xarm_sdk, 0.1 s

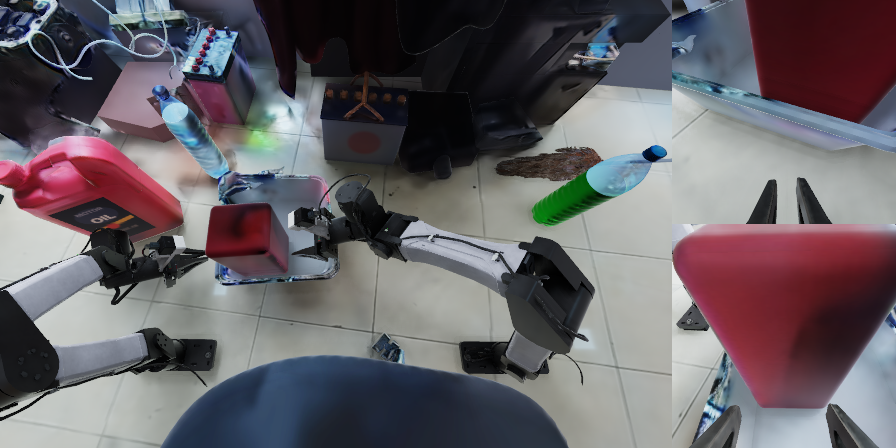R 251 95 154, -7 91 -40, 100 7 -2, 64. L 231 350 77, 37 -80 -47, -90 -43 1, 16. Camera 53 -2 749, 37 1 -93, 1 -100 -1
right.set_servo_cartesian([251.5, 94.8, 154.2, -176.4, -66.2, 90.7])
right.set_gripper_position(587)
left.set_servo_cartesian([231.4, 350.1, 77.3, 178.2, -61.7, -62.9])
left.set_gripper_position(147)

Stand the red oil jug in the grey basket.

right.set_gripper_position(582)
left.set_servo_cartesian([237.5, 363.6, 98.1, 191.0, -58.1, -71.0])
left.set_gripper_position(336)
